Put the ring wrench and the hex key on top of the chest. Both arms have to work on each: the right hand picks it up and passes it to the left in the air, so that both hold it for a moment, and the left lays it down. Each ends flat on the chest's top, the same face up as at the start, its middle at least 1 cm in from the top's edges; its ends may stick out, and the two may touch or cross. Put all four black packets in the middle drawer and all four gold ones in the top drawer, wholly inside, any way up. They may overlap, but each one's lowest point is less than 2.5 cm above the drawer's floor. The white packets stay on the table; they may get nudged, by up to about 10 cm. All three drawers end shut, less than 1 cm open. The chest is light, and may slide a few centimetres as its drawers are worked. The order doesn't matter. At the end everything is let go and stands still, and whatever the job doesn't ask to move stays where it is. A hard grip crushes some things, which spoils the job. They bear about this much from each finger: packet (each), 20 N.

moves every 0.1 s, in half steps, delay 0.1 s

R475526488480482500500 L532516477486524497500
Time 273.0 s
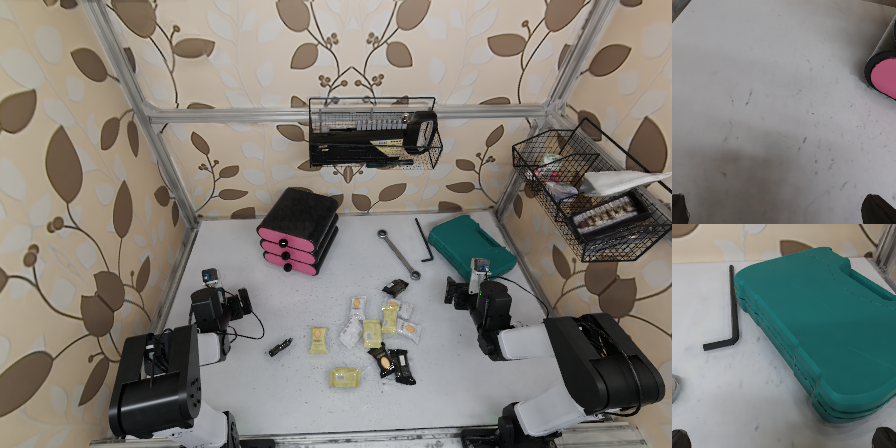C545 R592691386509537592600497491090 L422697377487552585597490521090

R452550476458466498500 L566532454472550497500
R423524487450448499494 L591506438472574499500
R404482505452436500494 L602474427478588500500
R396450521454434498472 L606450424484598501491
R394446522451434496475 L610436428488602501491
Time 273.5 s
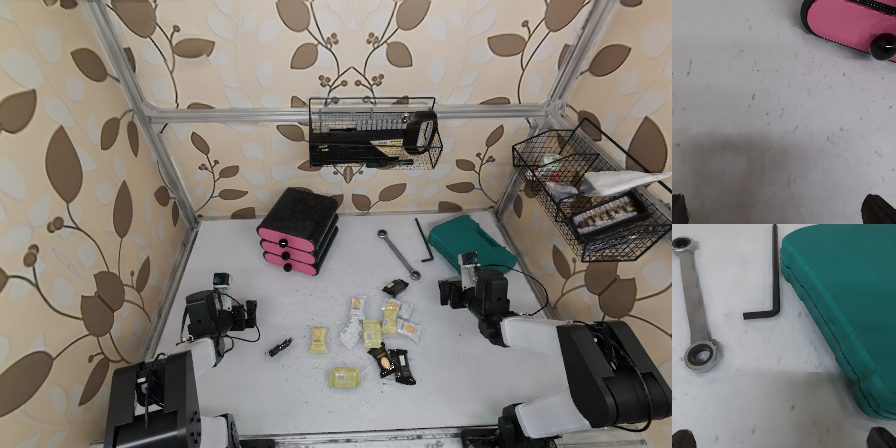C545 R583691388491554583599497513079 L433696369512561578599491492088

R401462535451444490473 L612436426488606503482
R412482552453454488485 L613438418488606503486
R432530546459468488492 L613436416490604505485
R449558533465478491500 L611430416492604505491
R470570507473488492500 L607430422496600504493
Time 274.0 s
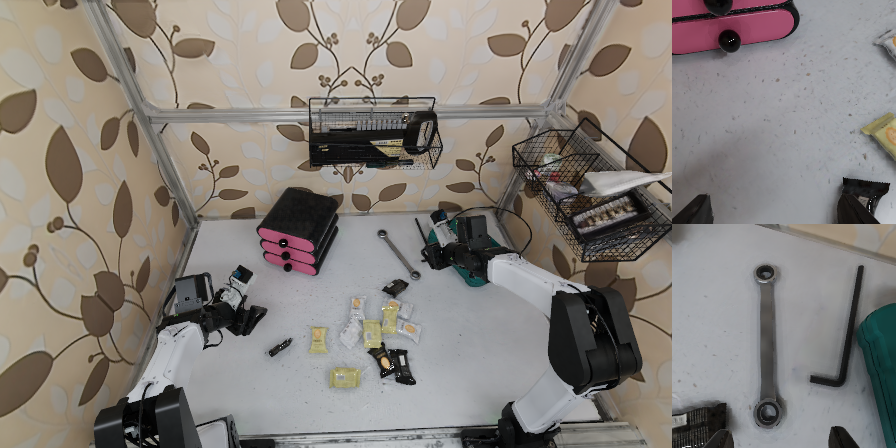C545 R566680404473569567592498540047 L449682360549566557578495438062

R484560497480494496500 L600436429496592504500
R490528497490496499500 L585450436496578502500
R492506501 L571454445496566502500
R490500503 L551466459498546500500
R490500503 L536472473500532500500
